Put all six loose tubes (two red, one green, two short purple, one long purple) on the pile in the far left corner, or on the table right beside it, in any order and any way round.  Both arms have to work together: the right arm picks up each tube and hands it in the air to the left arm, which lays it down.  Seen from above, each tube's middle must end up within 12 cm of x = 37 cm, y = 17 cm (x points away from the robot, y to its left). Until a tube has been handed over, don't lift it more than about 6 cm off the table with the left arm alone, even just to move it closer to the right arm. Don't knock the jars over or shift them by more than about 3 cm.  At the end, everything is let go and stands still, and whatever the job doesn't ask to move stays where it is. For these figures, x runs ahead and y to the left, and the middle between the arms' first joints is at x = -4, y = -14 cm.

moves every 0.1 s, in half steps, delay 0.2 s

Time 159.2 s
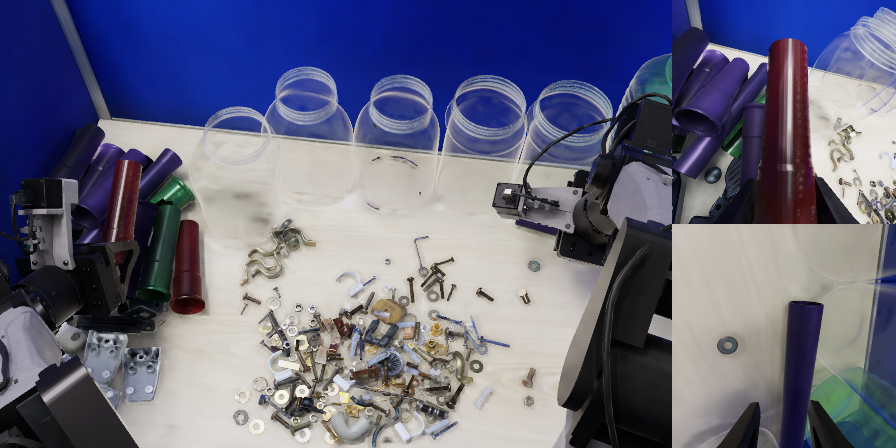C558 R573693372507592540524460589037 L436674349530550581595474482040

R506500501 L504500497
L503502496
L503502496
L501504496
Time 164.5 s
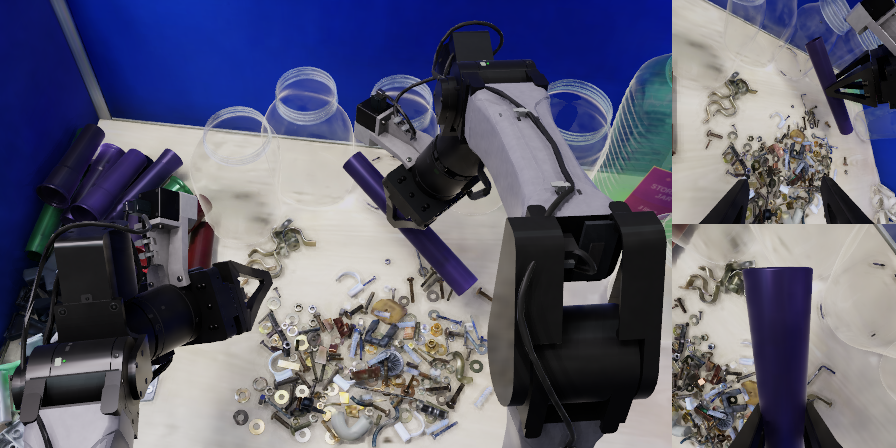C558 R516680368469594511571515569027 L476662331551558564582445484053

R447444463472530532490 L532480498495478480500
R451442464474526530490 L523478503498478482500
R453440464477524527490 L517478504500480484500
R453436468479522527490 L520476501500484484500
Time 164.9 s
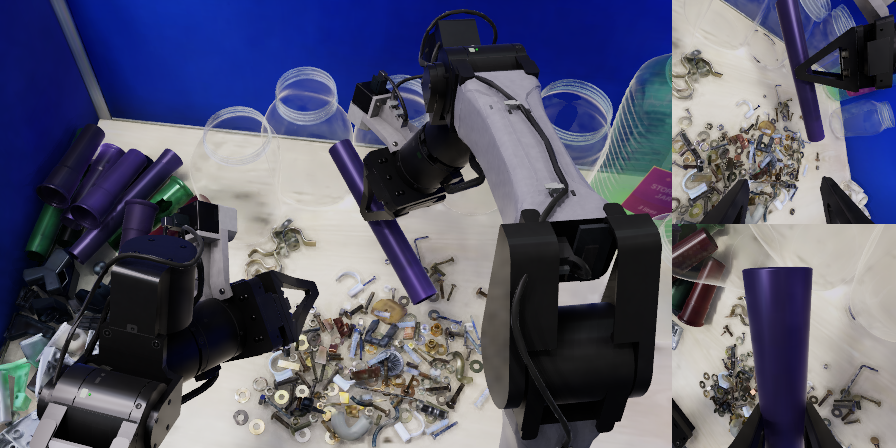C558 R509675366458591506579533551027 L487660327556555562576436488053

R460440469485516524490 L514478502502488488500
R464440470489512524490 L509480505505488489500
R468440472491510521490 L505480505505490491500
R468438472493508521490 L506480503507492491500
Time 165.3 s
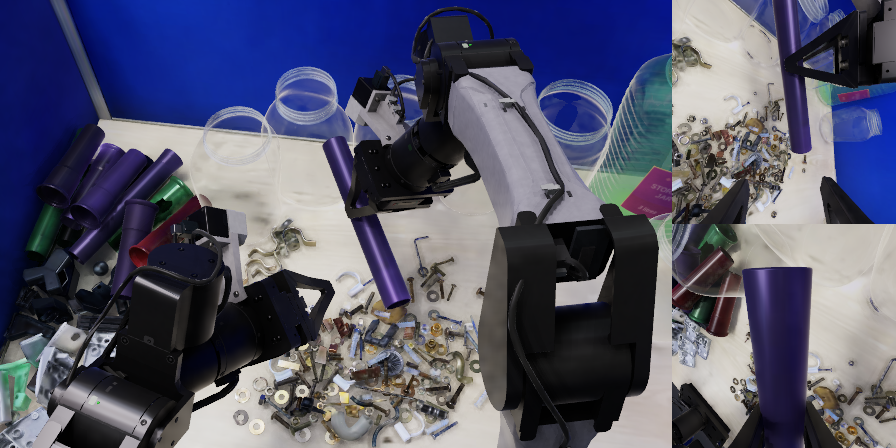C558 R505672364452588503582543538027 L491659326556554563573431494053

R468436474497506521490 L506478503507494493500
R468436474497504521490 L506478503507494493500
R470434474499504520490 L506478503507496493500
R472434473500504518490 L504480503507496493500
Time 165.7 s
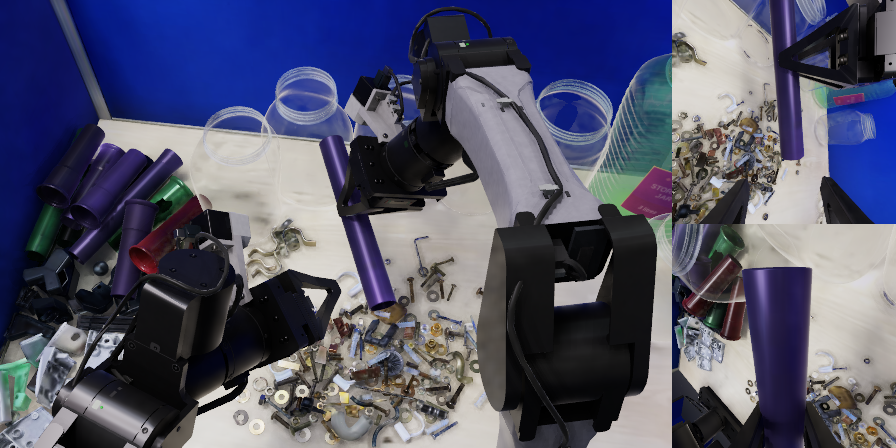C558 R502671363449586502582548531027 L493659326556552564570429496053

R477436475502502516490 L501480504507496495500
R481438476504498514490 L499482504508496497500
R483440476506498513490 L499484504508498497500
R485442478506496513490 L499484504508498497500
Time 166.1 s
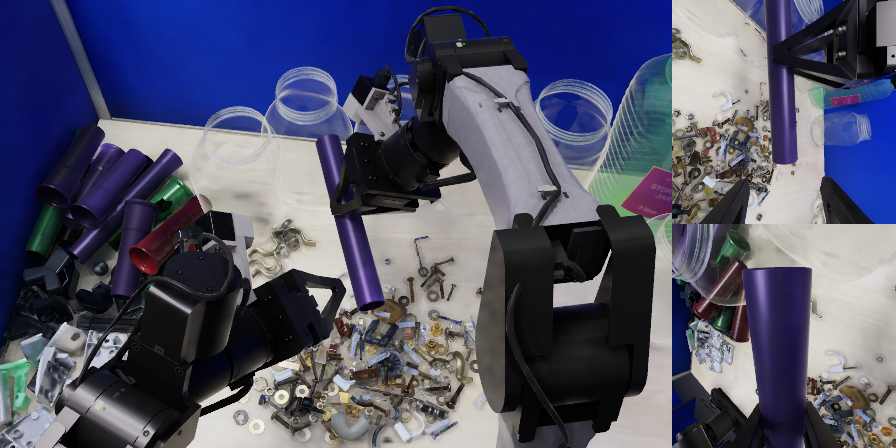C558 R500670362446584501581551527027 L494658325557552564569428497053

R485444478506496513490 L499484504508498497500
R485444478506496511490 L498486502508498499500
R487448479505496509490 L498490502
R492462485505498507490 L498496502
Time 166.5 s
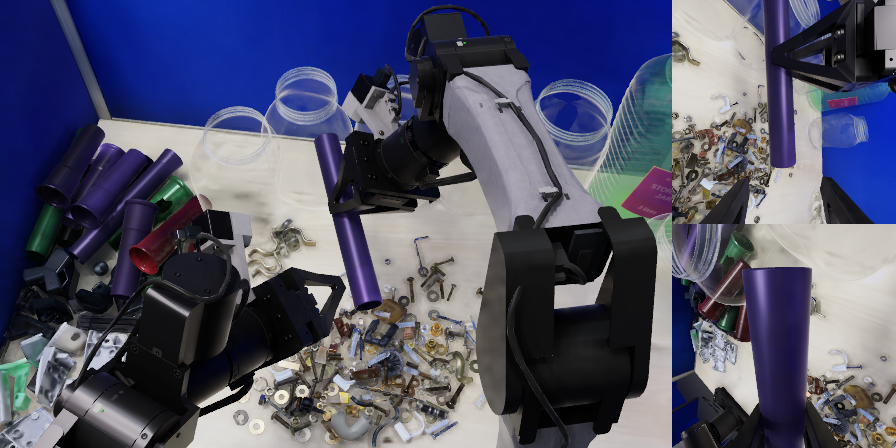C558 R500668362445583501581553527027 L494657326557550566568427496053

R495484491
R499502496
R502510500
R502512500
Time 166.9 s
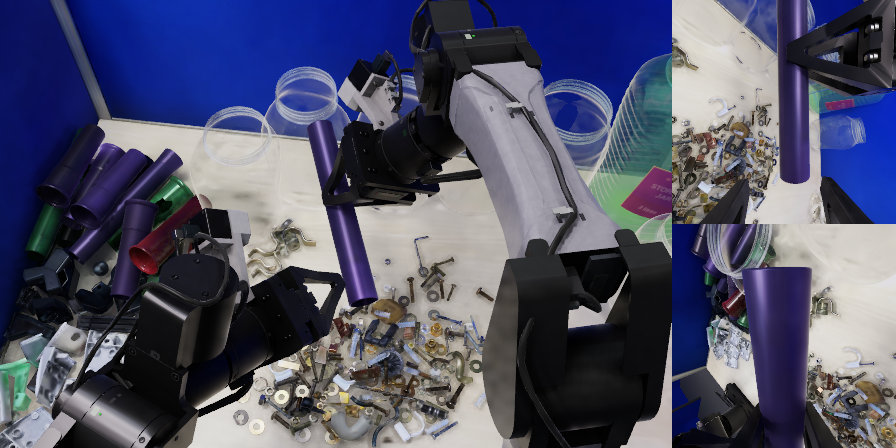C558 R498661360441581504578555529027 L494656326557548567568427495053

R502512500
R502512500
R502510500
R502510500
R502510500
R502510500
R502508502
R503506504
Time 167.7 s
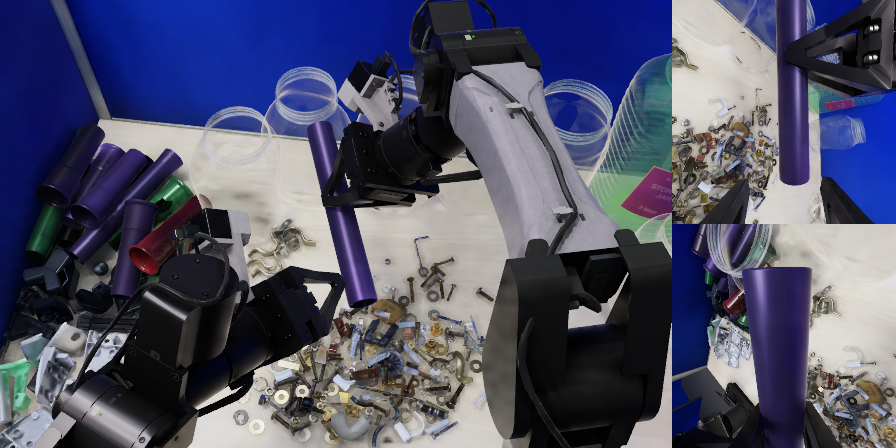C558 R498661359441581503578556529027 L494656326557548567568427495053

R501504504
R501504504
R501504504
R500504502
R502504502
R502504502
R502504502
R502504502
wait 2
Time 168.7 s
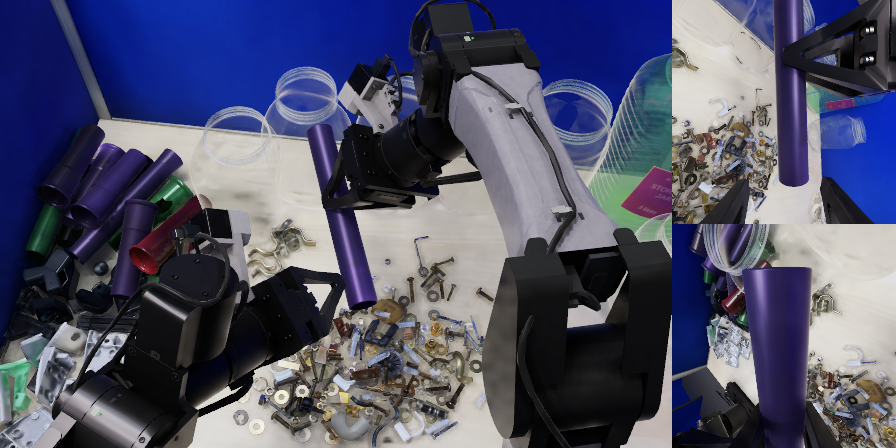C558 R498662359441581503578556529027 L494656326557548567568427495053

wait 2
L516508514
L534516526498500498500
L547524538
L554522543497496496500
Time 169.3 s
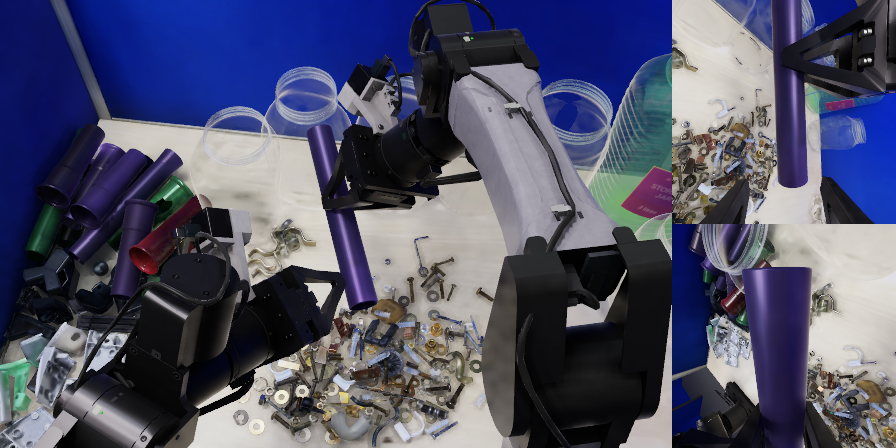C558 R498662359441581502578556529027 L495657327556549567569427495053

L546510544501494494500
L538500541505492491500
L522492529507492491460
L512488517505494491460
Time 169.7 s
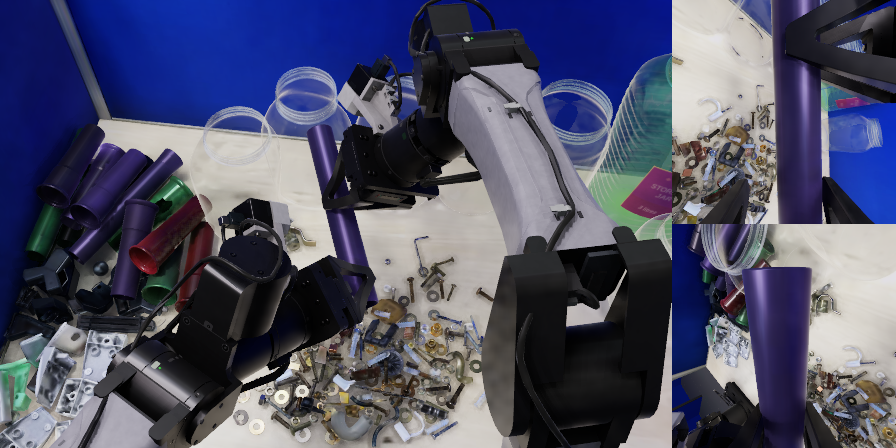C558 R498662359441581502578555529027 L502663332556553564571430497053

L501492508501494496467
R499498496 L501496506499494496473
R499498496 L501496506499494496473
L501496506499494496473
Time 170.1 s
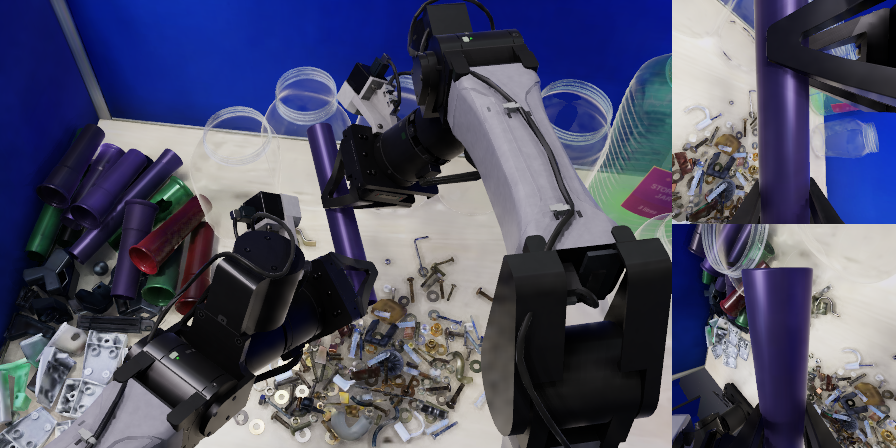C558 R498662360441581503578555530027 L504663334557551565569428495028

R500498498498500500530 L499496506
R499498496498500500530 L499496506500494498490
R499498496498500500525 L499496506
hold
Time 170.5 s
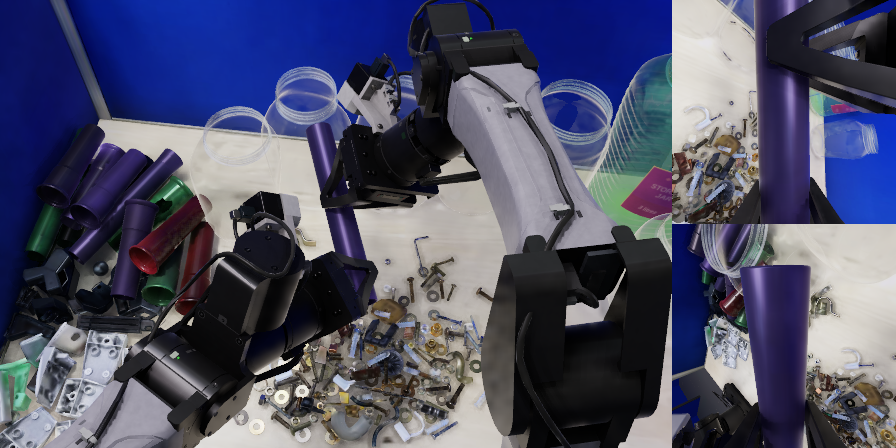C558 R498662360442581503578555530030 L504663334557550565569428496028

L504498497
L505498495
R518478498502502498500 L478496489500506502490
R536460495504504497500 L451494480499508506490
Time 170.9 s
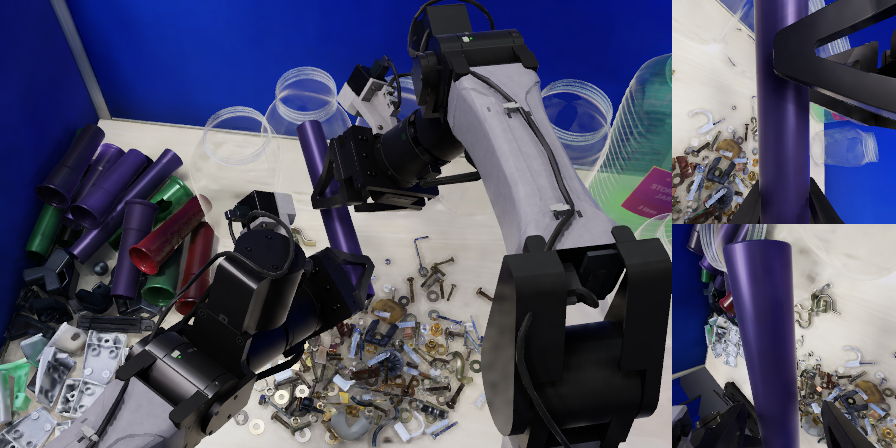C558 R498662359442581502578555529055 L504663336554550567568427499028

R553444491509510491500 L425488482498510514490
R571436489516514486500 L415492481493516523490
R577438486520516481500 L419492484491516525490
R574438478521516479536 L435482482491528525490
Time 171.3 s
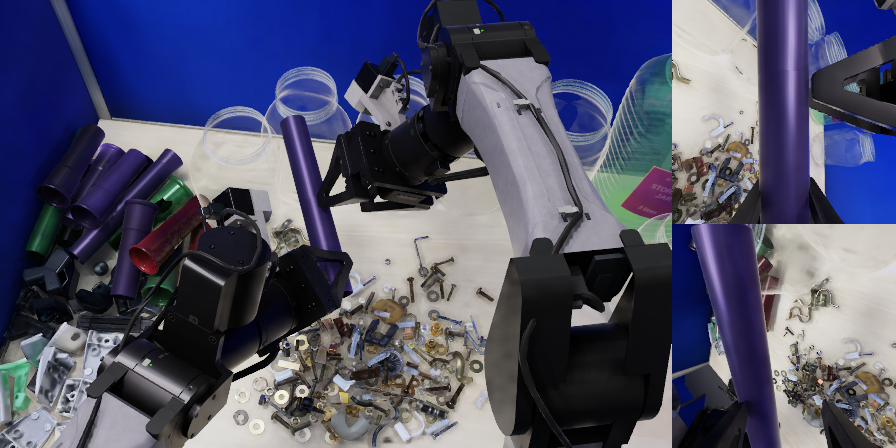C558 R502660358443582502579555526056 L496661336552550569569428499028

R569444473521516477536 L439484482489534528490
R573454470521518475518 L438482486488536530490
R571466471517518478500 L438490490484538530490
R565476471513518478500 L442490489484540530490
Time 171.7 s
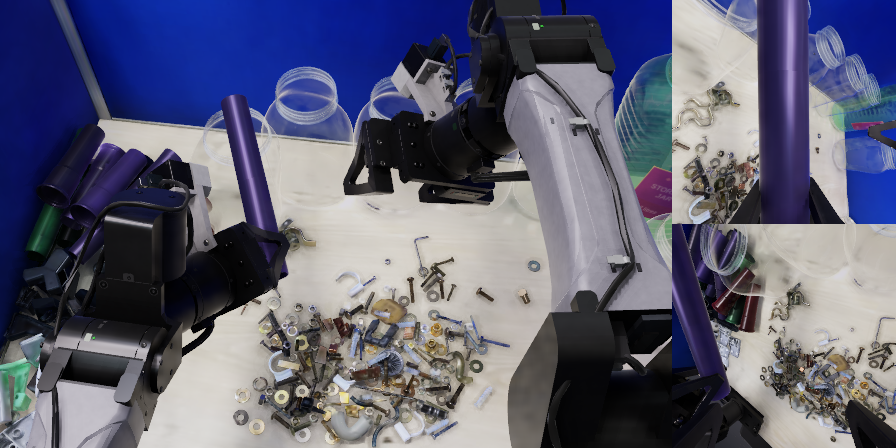C558 R512651356450586515586546524091 L480656339545558568578438500028

R555482477510516481500 L450490488486538528490
R555484477510516481500 L451492492486538528490
R559482476512516480500 L449490497486538528490
R554482479512516480500 L455492496487532522490
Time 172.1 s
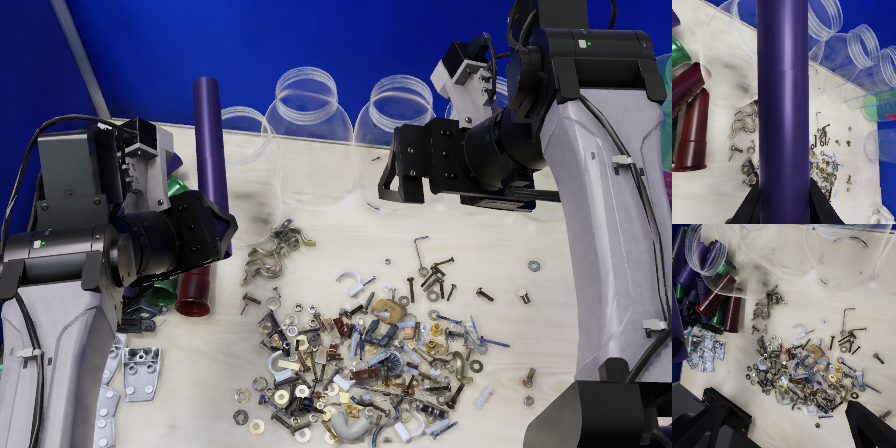C558 R521647353460588523591537519091 L467654344540570559588453497028

R557478476512516480500 L451498498485532524490
R561476476511516478500 L444502501484530528490
R558480478510516481500 L448502501483524526490
R559478476509516479500 L444508501482524529490
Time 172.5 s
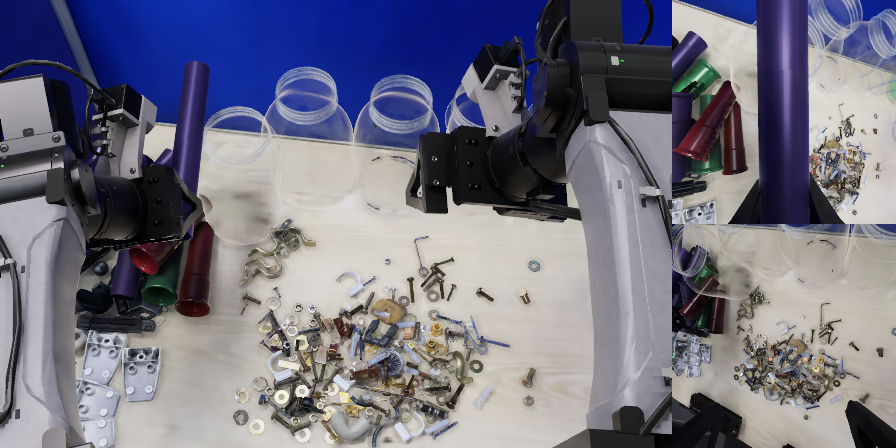C558 R529644349468590529595529514091 L457652350536578551593466487028

R563476476511516476500 L439510500480524529490
R558478478509514479500 L445510499481520525490
R562474478511514478500 L439516500479520527490
R565470475511512476500 L437520500478522529490
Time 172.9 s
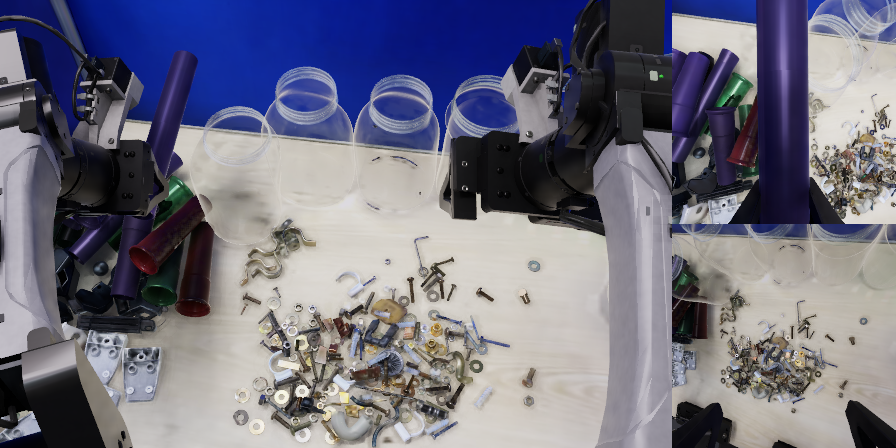C558 R537641347477591534597522506091 L448652356527585545596481480028

R558470480511510478500 L445516497479518525490
R560462480513512476500 L439520500479518527490
R562456482515512474500 L433522499478520529490
R557454487515510476500 L443518497479518525490
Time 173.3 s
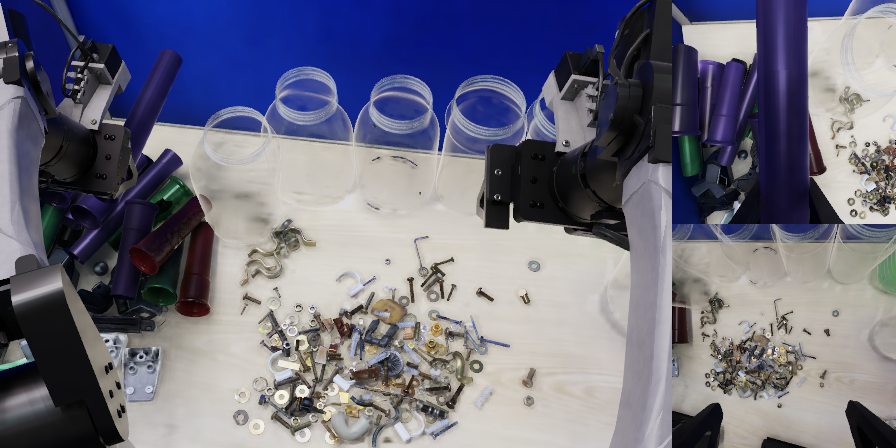C558 R545639343486592536599515499091 L438654362516591539596495473028

R555452487515510476500 L443522493479516523490
R549456488515508478500 L450522486479516521490
R547458488515508478500 L450518488480514519490
R541460489514508480500 L456518488480512517490
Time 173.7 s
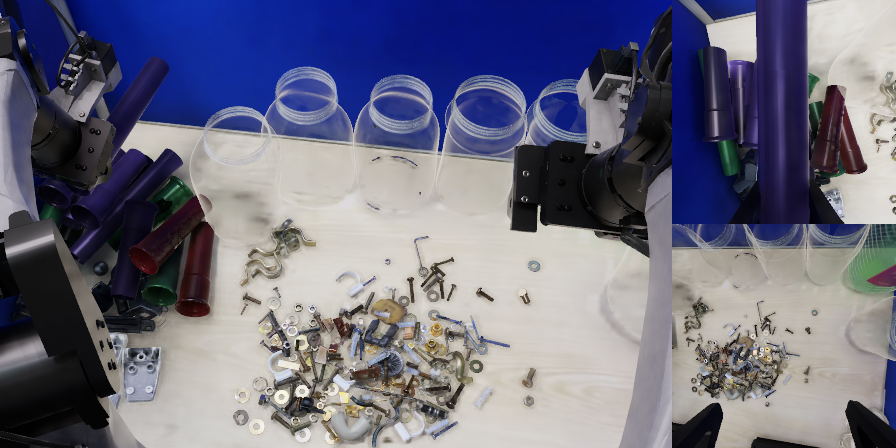C558 R552636341494592539599509494091 L430657366504594534594508466028

R535460493514506482500 L464516485481512513490
R531462494514506482500 L469512482483510510490
R529466494514504484500 L473510481485508508490
R528466494514504484500 L476508483487506506490
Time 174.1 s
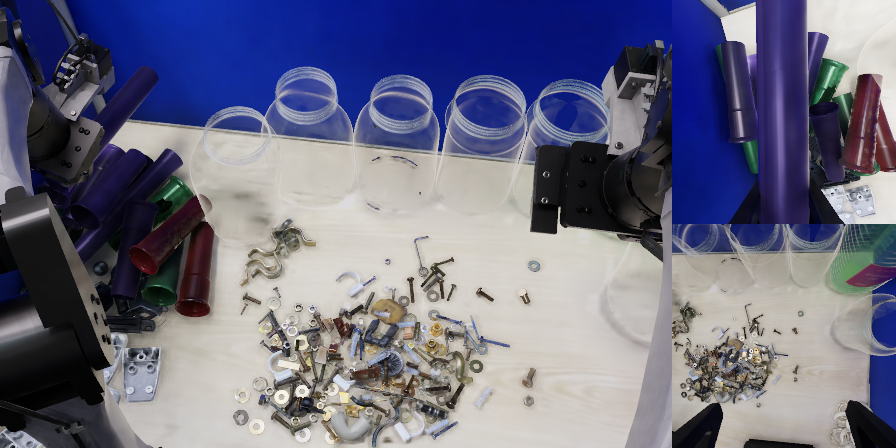C558 R556634340500592540599504491091 L424659369496595530590516460028

R528466496514504484500 L478508485486506504490
R526466497512504484500 L476510487486506504490
R526464499514504484500 L478510487488506504490
R524466499514504486500 L484508484488504502490
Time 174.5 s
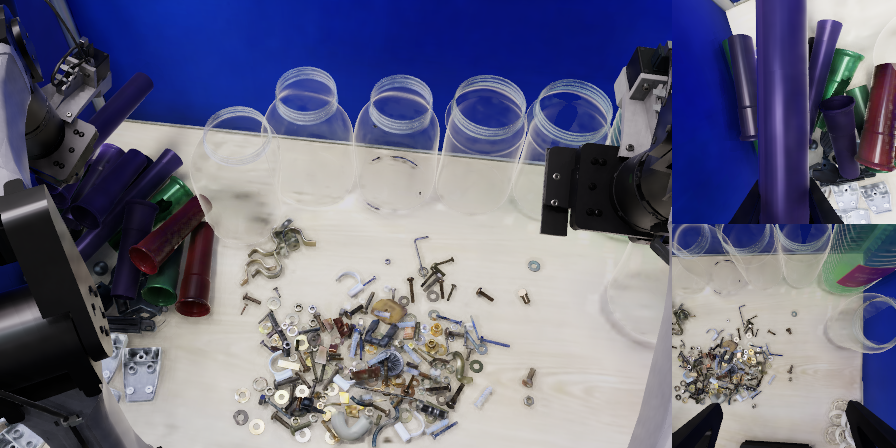C558 R559633339503591541599502489091 L421660369492596528588520457028

R520470499512504486500 L488506483490504499490
R516470500513502488500 L492504485492502497490
R514470500513502488500 L492504485492502497490
R514470500513502488500 L492502485492502497490
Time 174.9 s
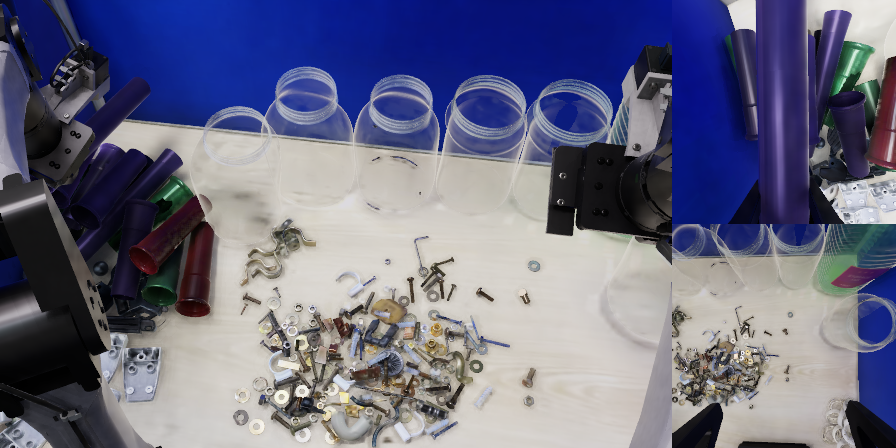C558 R560632339504591541599501488091 L420660369490596527587522456028

R514470500513502488500 L494502485492502497490
R512472500511502491500 L496504482491500495490
R511480505509500493500 L502504484491500495490
R509492507505500495500 L506504485493500495490
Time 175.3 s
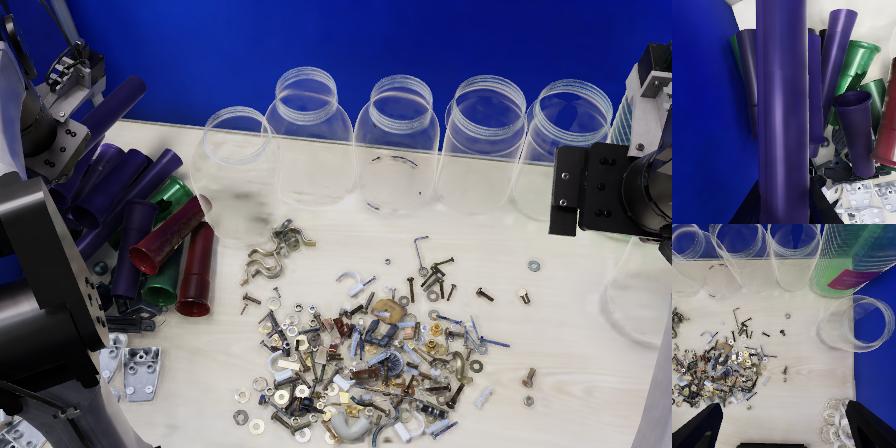C558 R560631338506590542599499488091 L418660370489596527587522455028

R505500507 L509504489496502497490
R503500508 L507502493
R501500506 L505502495
R501502504 L504500497
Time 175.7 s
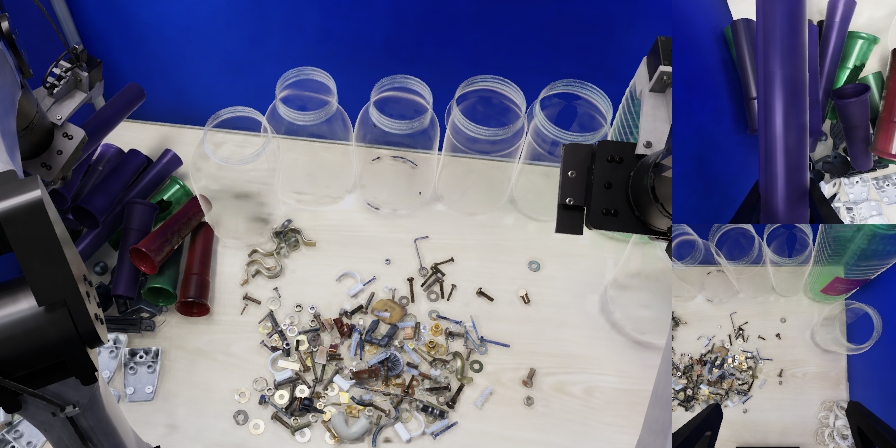C558 R562628338509589545599496487091 L418660368490597524587520455028

R500504502 L504500499
R498504502
R498504500
R498504500
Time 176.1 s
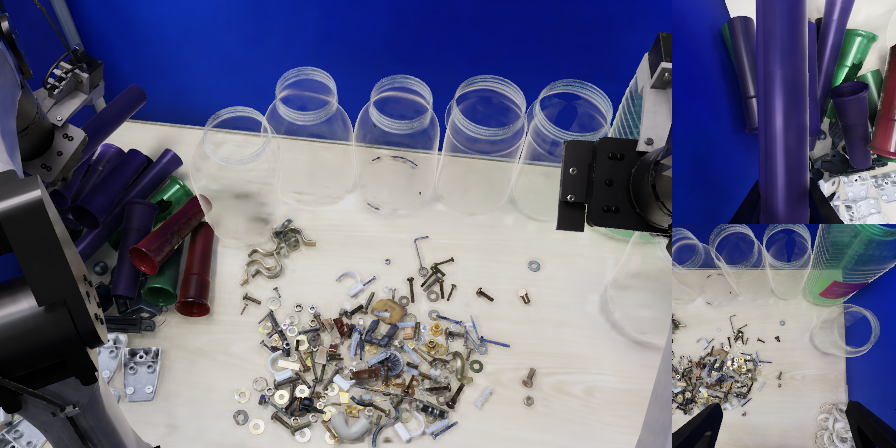C558 R562628339509588547599496487091 L418660368490597524587520454028

R498504500
R498504500
R498504500
R498504500
R498504500
R498504500 L498516502
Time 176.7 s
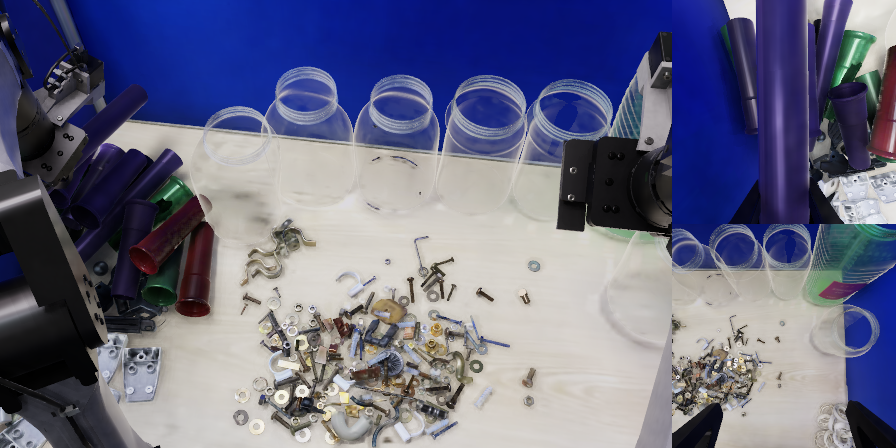C558 R562628339510588547599496487091 L418660368491597524587519454028

R500504498 L497530506502502500490
R500504500 L493544509
R500504500 L488548520506504501490
R498504500 L485542526508502501490
R500504500 L487540526508502501490
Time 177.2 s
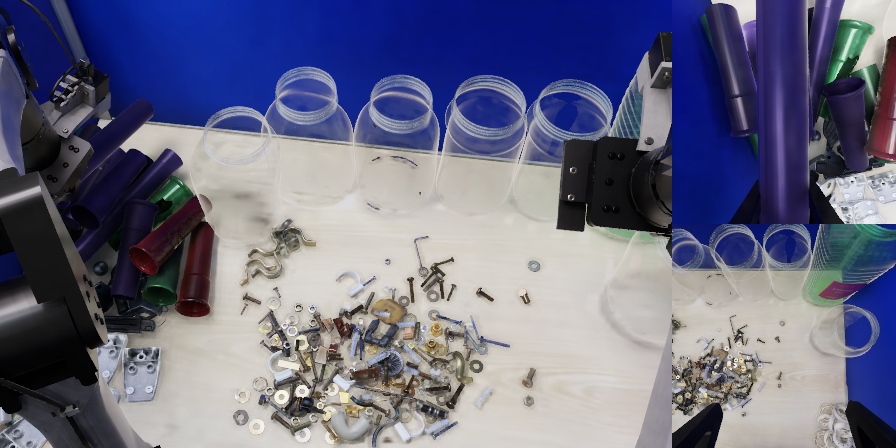C558 R562628339510588547599496487091 L419665367493597521587517453028

L489536526506502501490
L491534521
L490526519
L492522515
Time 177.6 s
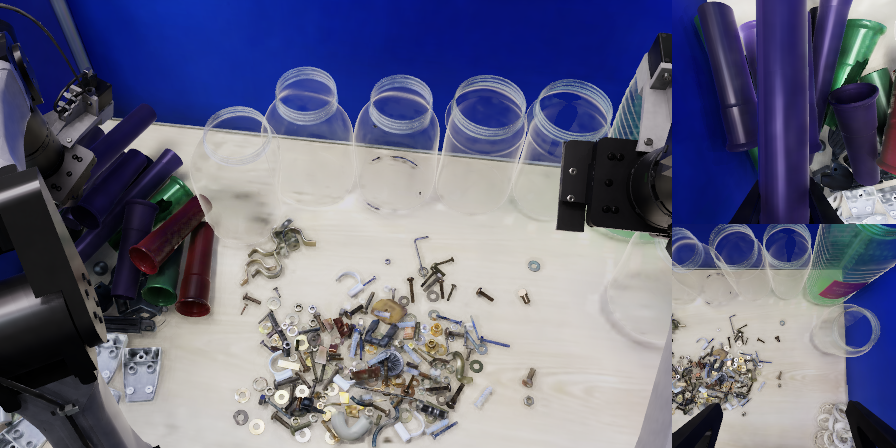C558 R562628339509588546599496487091 L419669368493597523586517453028

L492518513504500501521
L493516511502500502521
L493514511502500502519
L493512511
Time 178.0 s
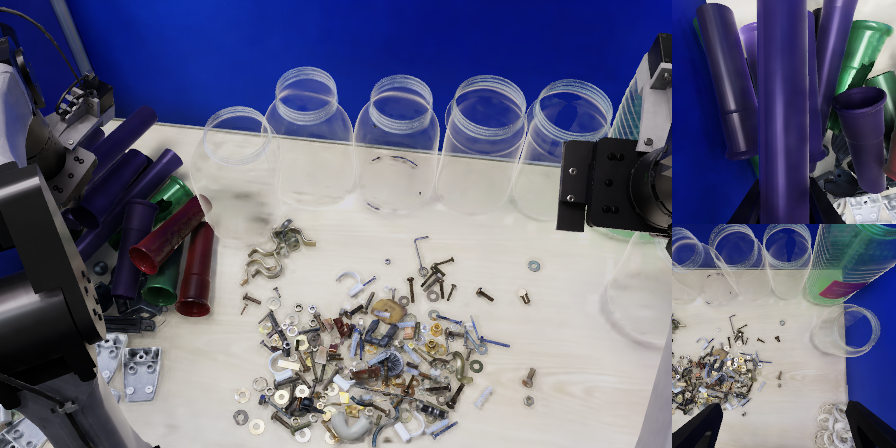C558 R562628339509588546599496487091 L418671369493597524586518452038

L493512509
L497512504
L498508500
L501478494
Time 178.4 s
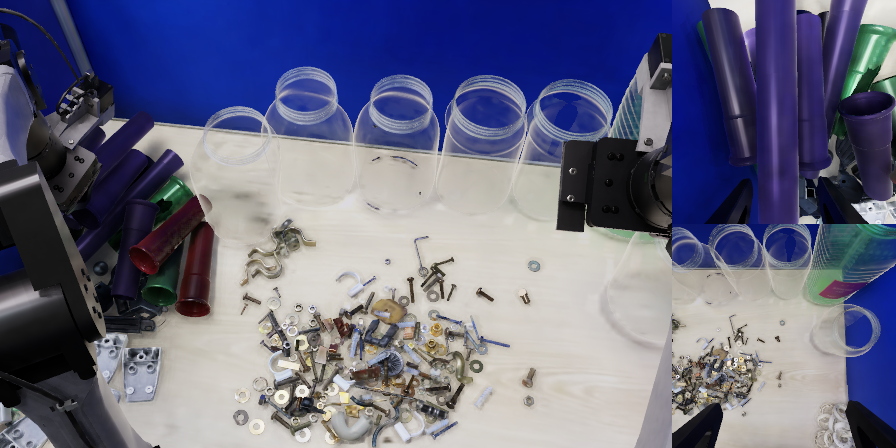C558 R562628339509588546599496487091 L418672370493596525586519453048

L505450489500498500500
L511424478503494496500
L519398473507490493500
L520398471509488493500
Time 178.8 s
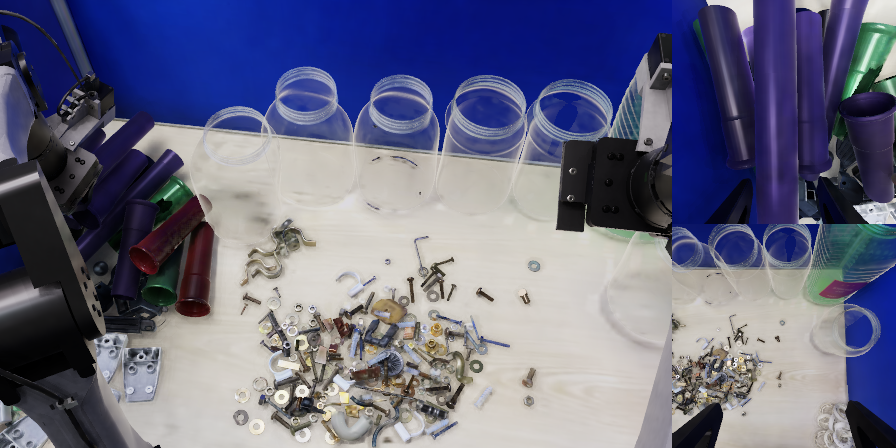C558 R562628339509588546599496487091 L418672370493597525586518452048

L535394461514478486500
L545402458516472482500
L543420460514474482500
L545436458514474480540
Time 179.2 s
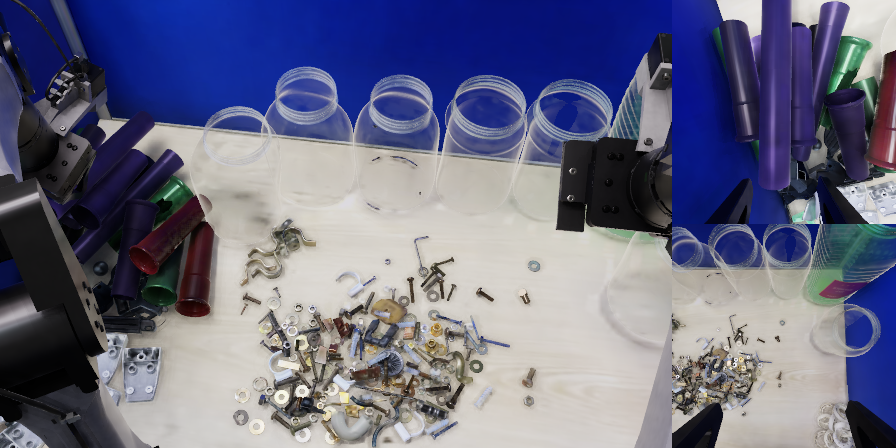C558 R562628339509588546599496487091 L420662367495596528589517457048

L545454458509474479540
L545462458509474479525
L536462469508478483505
L531462474508482485500
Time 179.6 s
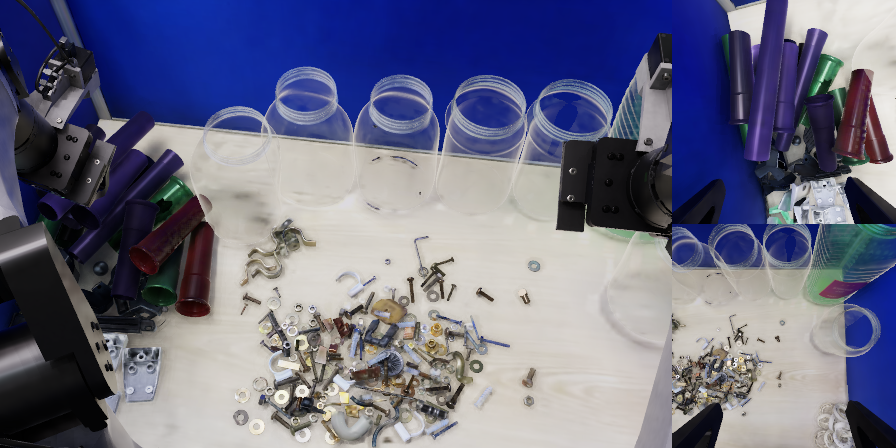C558 R562628339509588546599496487091 L425655363499594534594513468088

L527462476506484487500
L527464474507486489500
L525464475507486489500
L525464475507486489500
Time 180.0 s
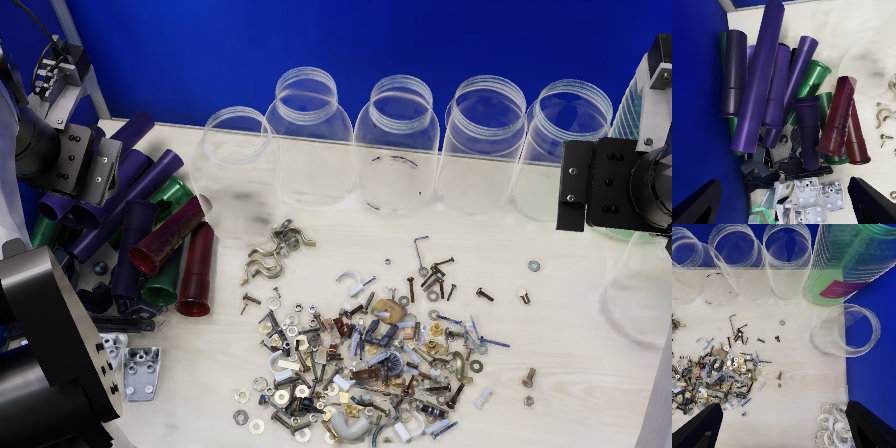C558 R562628339509588546599496487091 L427653361501593537596509475092

L525464475507488489500
L523468475505490491500
L519472477503492494500
L516476480501492496500
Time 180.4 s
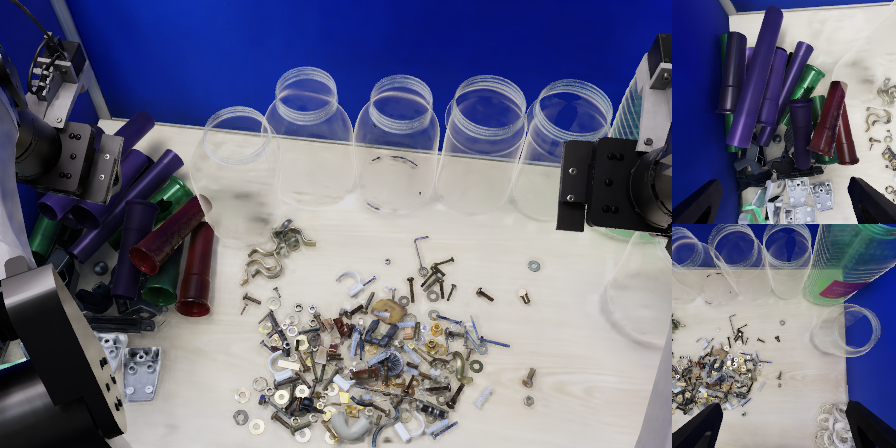C558 R562628339509588546599496487091 L429651360503592539597506479092

L514480482501494496500
L514480482501494496500
L514480482
L512480484
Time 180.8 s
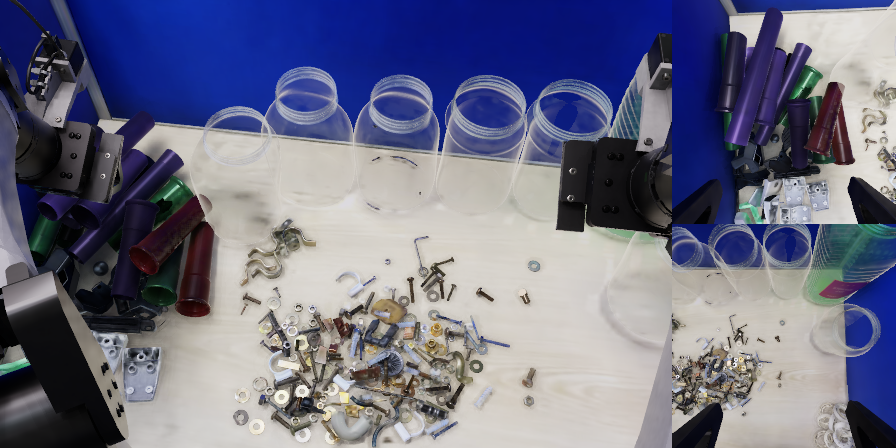C558 R562628339509588546599496487091 L429650359503592540598505481092

L511488489
L507496495
L504500499
hold
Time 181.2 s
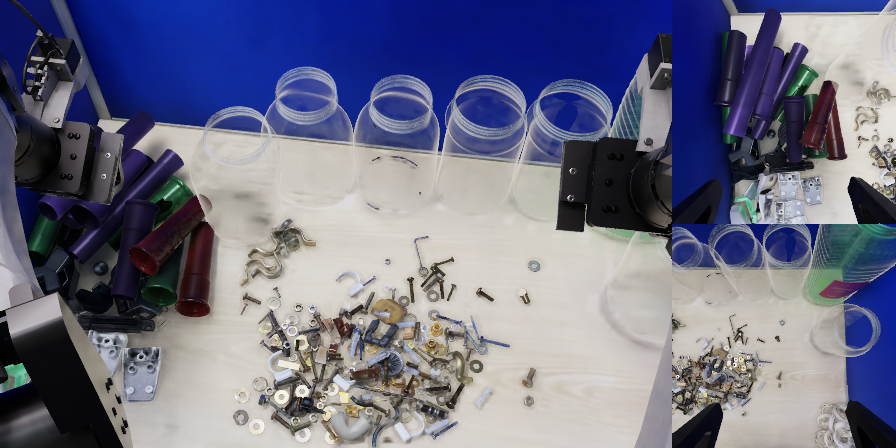C558 R562628339509588546599496487091 L431648357503591541598504483092

hold
hold
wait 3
L513524490502500502460
L525548479503496504460
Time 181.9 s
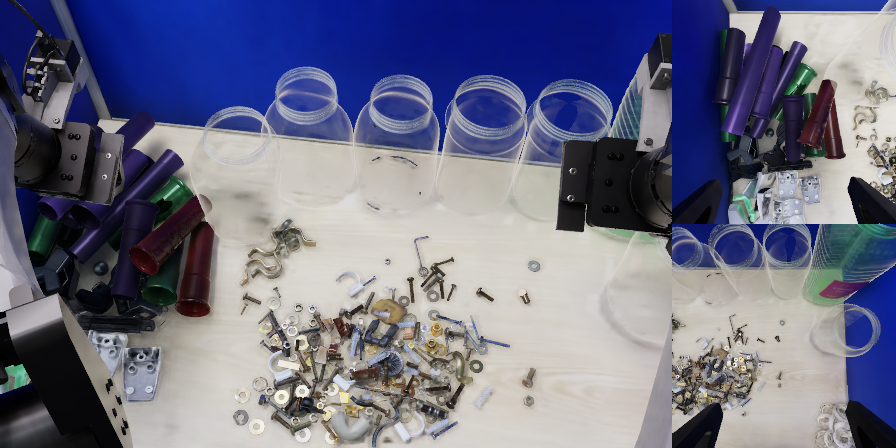C558 R562628339509588546599496487091 L431648356503591541599504483092

L524542483505496505460
L521530489511494511460
L515528492516492514460
L519544479514490514477
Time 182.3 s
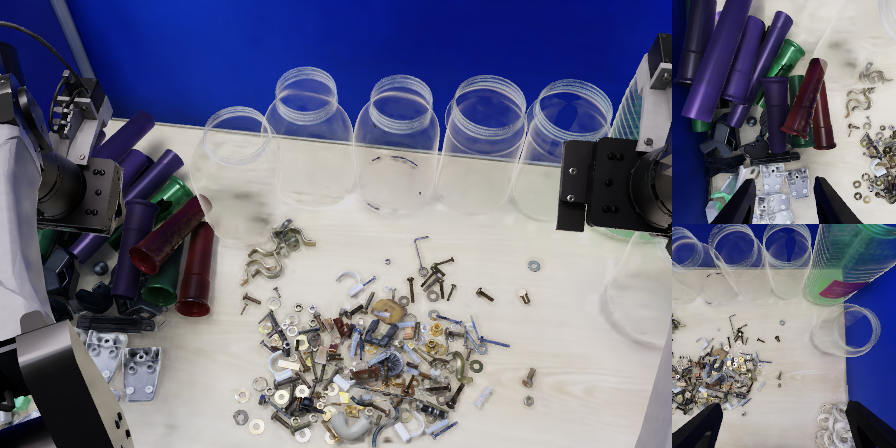C558 R562628339509588546599496487091 L436655350506593537599500483034

L523546475514488516495
L519544477516486516500
L516538482516486516500
L514540486518486516500
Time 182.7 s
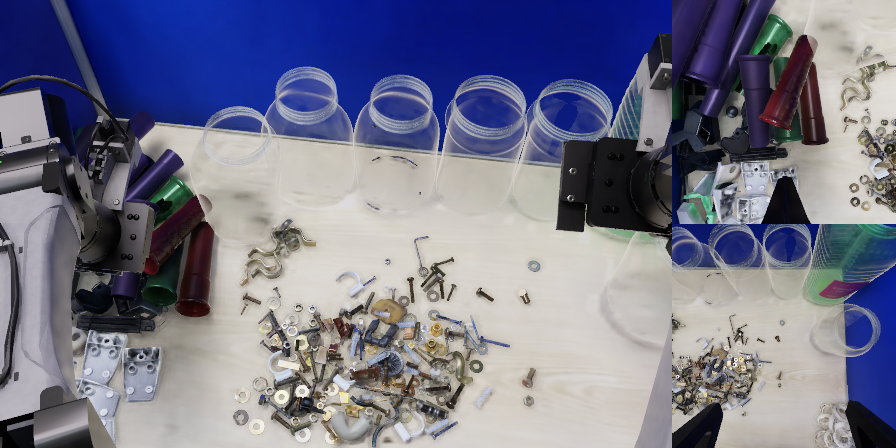C558 R562628339509588546599496487091 L444664343503592539599503485000

L517544488518486516500
L511538492516486514500
L508540499516484514500
L507544505516482514500
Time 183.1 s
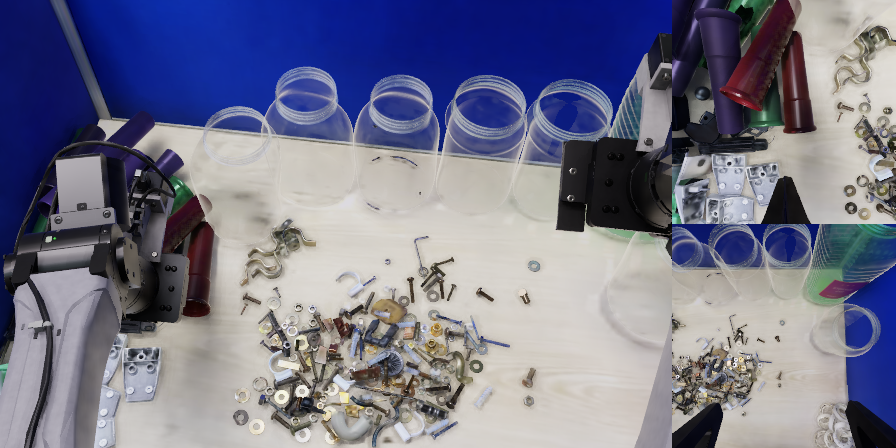C558 R562628339509588546599496487091 L451674335500591541599506486000

L501534510516486512500
L496534517516486512500
L493528527518486512500
L495528527518488512500
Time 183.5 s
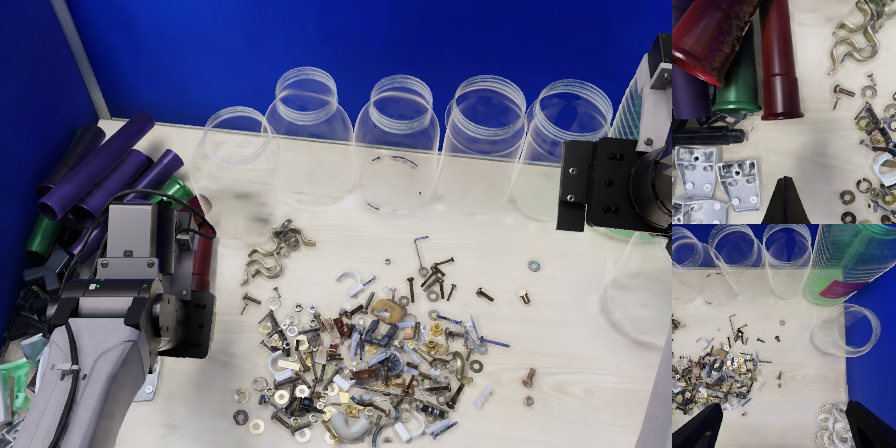C558 R562628339509588546599496487091 L455683331497591541599509489000

L494524529515490510500
L488520534515490510500
L488520534513492508500
L490518530511492509500
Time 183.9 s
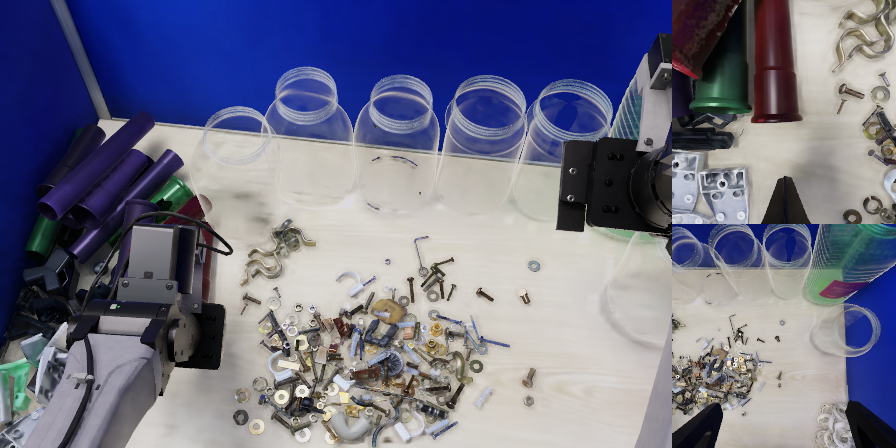C558 R562628339509588546599496487091 L457689331494590543599510492000

L489508528511494509500
L489506528511494509500
L488508528511494509500
L489512526509494509500
